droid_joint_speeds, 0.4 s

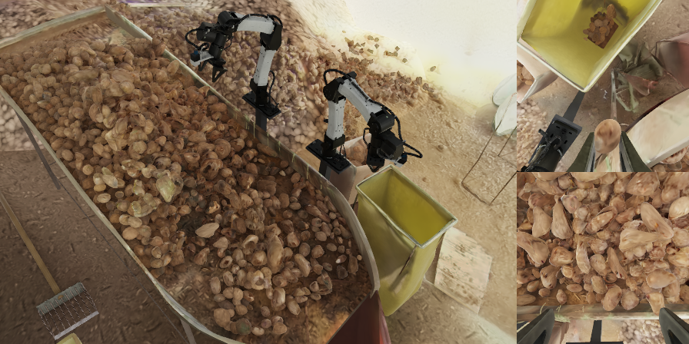R joints -13 76 98 -83 -6 -10, 275 -276 312, 48 -1 -87, -2 -100 0, 94. L joints 81 81 72 -77 -5 -42, 24 477 163, -6 9 -99, 84 55 0, 22. Camera 1114 997 1516, -42 -47 -78, -75 66 0

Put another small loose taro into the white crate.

[0.00, 0.00, 0.00, 0.00, 0.00, 0.00, 0.00, 1.05, 0.17, -0.29, 0.35, 0.07, 0.50, 1.00]
